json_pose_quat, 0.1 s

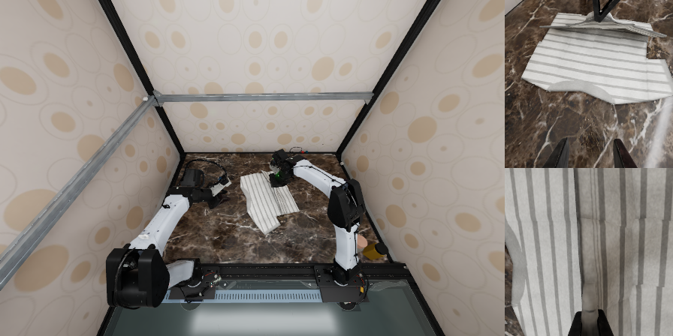R 404 -57 95, 16 27 -95, 26 -94 -22, 11. L 299 185 168, 35 -67 -65, -89 -46 1, 37. Camera -57 63 797, 64 0 -77, -1 -100 0
{"right": {"position": [0.404, -0.057, 0.095], "rotation": [0.125, -0.980, -0.122, -0.097], "gripper": 0.011}, "left": {"position": [0.299, 0.185, 0.168], "rotation": [0.219, 0.779, -0.469, 0.354], "gripper": 0.037}}

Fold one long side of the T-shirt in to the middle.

{"right": {"position": [0.410, -0.059, 0.154], "rotation": [0.171, -0.968, -0.127, -0.133], "gripper": 0.000}, "left": {"position": [0.299, 0.185, 0.169], "gripper": 0.038}}
